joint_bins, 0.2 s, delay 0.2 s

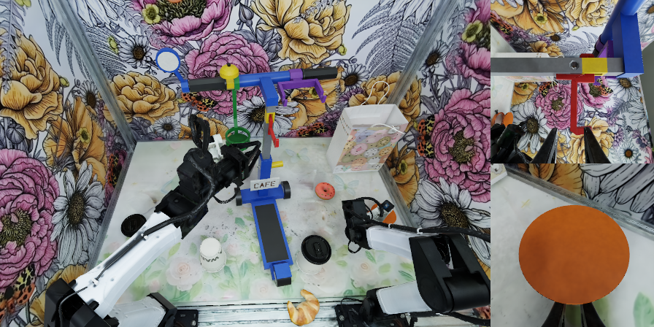R joints 5 83 26 -3 45 50, 281 -396 33, 42 -66 -62, -84 -54 0, 16. L joints -35 71 63 9 12 -90, 328 30 392, 67 -74 1, 0 1 100, 27. Camera -109 72 860, 64 -2 -77, -3 -100 0

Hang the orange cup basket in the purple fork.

128 126 130 125 128 128 8 128 128 128 128 128 128 74
